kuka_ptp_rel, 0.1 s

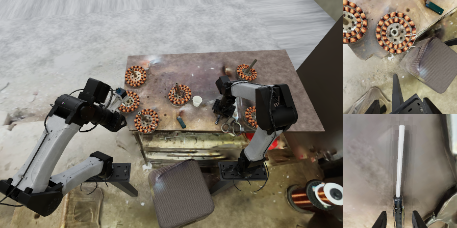R joints 13 100 57 -46 0 41, 284 -245 23, 1 1 -100, -48 -88 -2, 31. L joints -23 50 64 -80 8 8, 148 221 228, 31 -28 -91, -56 -82 6, 50. Camera -198 22 862, 51 -1 -86, -1 -100 0

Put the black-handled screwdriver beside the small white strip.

R: PTP_REL {A1 0.07, A2 0.23, A3 -0.18, A4 0.36, A5 0.00, A6 0.07}
R: GRIP(32.4)
L: GRIP(49.9)
